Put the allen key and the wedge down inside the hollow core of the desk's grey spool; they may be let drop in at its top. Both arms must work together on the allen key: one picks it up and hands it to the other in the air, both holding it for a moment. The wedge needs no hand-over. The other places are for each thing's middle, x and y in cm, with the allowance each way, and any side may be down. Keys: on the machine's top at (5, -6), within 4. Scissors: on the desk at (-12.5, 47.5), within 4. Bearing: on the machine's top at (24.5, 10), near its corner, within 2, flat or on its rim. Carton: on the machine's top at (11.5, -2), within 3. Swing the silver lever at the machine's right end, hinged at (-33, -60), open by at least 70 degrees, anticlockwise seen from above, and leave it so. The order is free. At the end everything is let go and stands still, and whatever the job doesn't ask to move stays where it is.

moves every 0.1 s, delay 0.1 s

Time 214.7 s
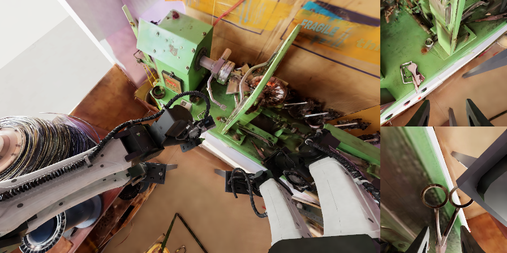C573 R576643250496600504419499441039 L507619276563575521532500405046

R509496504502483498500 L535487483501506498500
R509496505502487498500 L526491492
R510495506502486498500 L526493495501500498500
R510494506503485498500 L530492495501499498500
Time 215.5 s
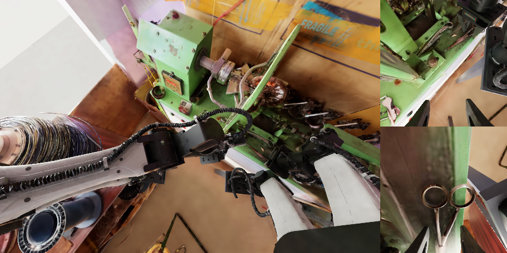C573 R577643250494600501440498420039 L526611263569571510515499401046

R511482507503487498500 L542489497502500496500
R508484505502489499500 L533491500501499496500
R505482503500489501500 L533491502501498496500
R504479501500489502500 L536492503501498496500
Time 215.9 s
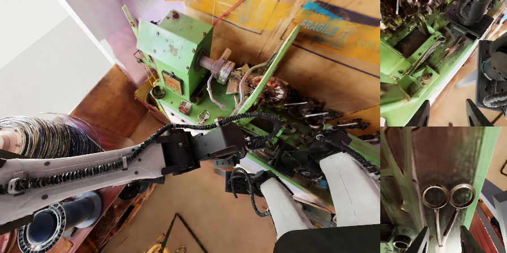C573 R580640252497600504448501415039 L536608260572570507510500401046

R505475502500488501500 L545491501501499496500
R503479501500491501500 L535494502501499496500
R502477502499488502500 L535497504501498497500
R502473503499485502500 L538501504501498498500
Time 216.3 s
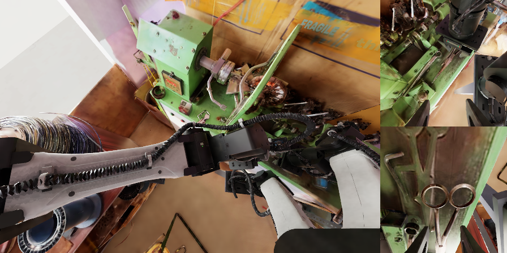C573 R582635253496600503457502410039 L548605259574567505507500400046

R503474504499485502500 L537502504500499498500
R504472507499482502500 L533513505500498500500
R502472507498479502500 L528520507499497503500
R501476506499482502500 L522519507500497503500
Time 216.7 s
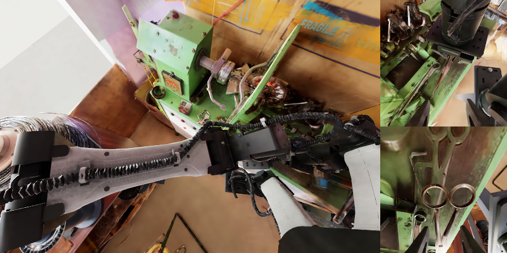C573 R585628256496600503471501404039 L559606259574567504505500400046

R500476507499482502500 L514514505500497502500
R499477505498482502500 L506509505500497501500
R500476507499482502500 L505505505500497500500
R500481504500487501500 L504506505500497500500
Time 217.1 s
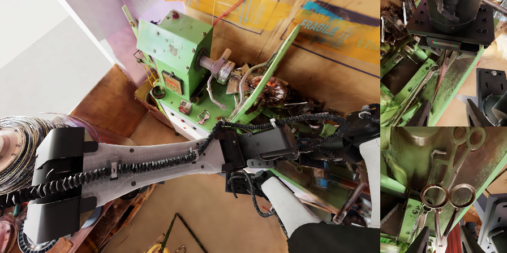C573 R586623259495600502485501401039 L561608259573568503505500400046

R499483502499489502500 L504506505500497500500
R498484502499489502500 L504507505500497500500
R499483504499489501500 L504507505500496500500
R499484504500490501500 L504507506500496500500
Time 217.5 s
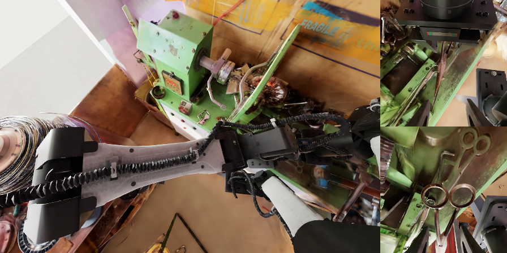C573 R587620260494600501495501400039 L562608259573568503505500400046

R499485503499491501500 L504507506500496500500
R499485503499491501500 L504507505500497500500
R499485503500491501500 L504507505500497501500
R499487502500493501500 L503507505500497501500
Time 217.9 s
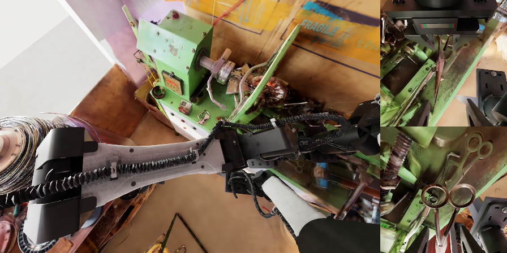C573 R588617261494600500502501400039 L562608259574568503505500400046

R498490500500495501500 L503507505500497501500
R498492500500497501500 L503508505500497501500
R498492500 L503508505500496501500
R498492500 L503508506500496501500
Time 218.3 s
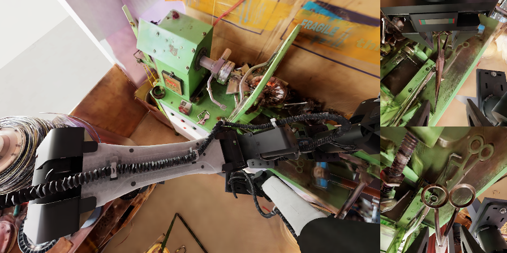C573 R588616262494600500505501400039 L562608259574568503505500400046

R498492500 L503508505500497501500
R498492500 L503507505500497501500
R498492500 L503507505500497501500
R498492500 L503508505500496501500
R498493500 L503508505500497501500
R499495500 L503507505500497501500
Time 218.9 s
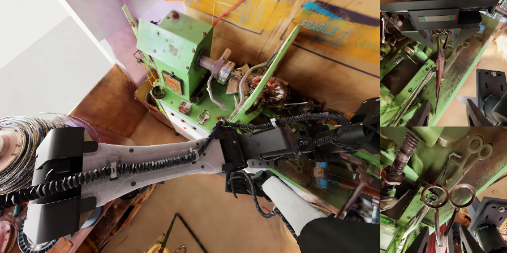C573 R588615262494600500506500400039 L562608259574568503505500400046

R499497500 L503508505500497501500
R499498501 L503508506500496501500
R499498501 L503508505500496501500
R500498502 L503508506500496501500
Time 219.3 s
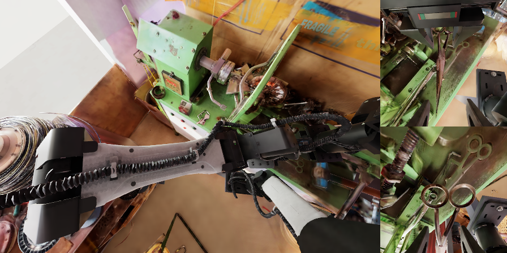C573 R588615261494600500507500400039 L562608259574568503505500400046

R500498501 L503508505500497501500
R500498502 L503508505500497501500
R500498502 L503508505500497501500
R500498501 L503508505500497501500
R499499501 L503507505500497501500
R499499501 L503507505500497501500
L503508505500497501500
L503508505500497501500
L503508506500497501500
L503507506500497501500
L503508505500497501500
L503507505500497501500
L503508506500496501500
L503508505500497501500
L503508505500497501500
L503508505500497501500
L503508505500497501500
L503508506500497501500
L503507505500497501500
L503504504
L502501504
L502501504
